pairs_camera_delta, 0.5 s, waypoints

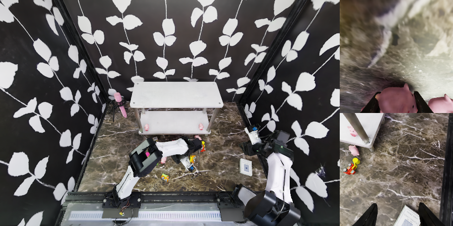R 422 175 797, -19 0 98, 96 -20 19, 58. L 44 282 912, -22 43 87, -73 52 -44, 44. Camera 906, 1 -63 -78

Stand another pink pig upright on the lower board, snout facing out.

R: rotation rx=+0.1 ry=+0.0 rz=+0.0 grip=+1 | L: position x=+34 y=-6 z=-32 rotation rx=-14.3 ry=+3.4 rz=-27.6 grip=-3
